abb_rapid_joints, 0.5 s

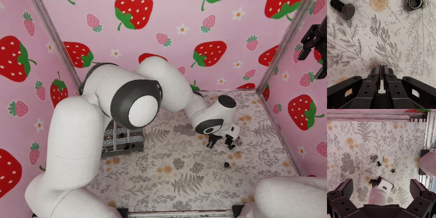R joints -4 -38 -6 -122 -4 84 35, 321 -385 519, 0 0 -100, -100 -1 0, 85. L joints -31 33 -24 -118 24 147 5, 334 -178 39, 0 0 -100, -85 53 0, 5. Camera -114 53 866, 64 0 -77, -2 -100 -2
T_ROB_R: MoveAbsJ [-4.0,-38.4,-6.2,-122.1,-4.0,83.9,35.0], vmax, fine, tool0;
T_ROB_R: g_MoveTo 84.9;
T_ROB_L: MoveAbsJ [-30.9,33.4,-23.7,-117.7,24.2,146.5,5.5], vmax, fine, tool0;
T_ROB_L: g_MoveTo 4.5;

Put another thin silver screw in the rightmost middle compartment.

T_ROB_R: g_MoveTo 85.0;
T_ROB_L: MoveAbsJ [-15.7,17.2,-31.1,-132.2,16.1,145.8,29.9], vmax, fine, tool0;
T_ROB_L: g_MoveTo 0.0;
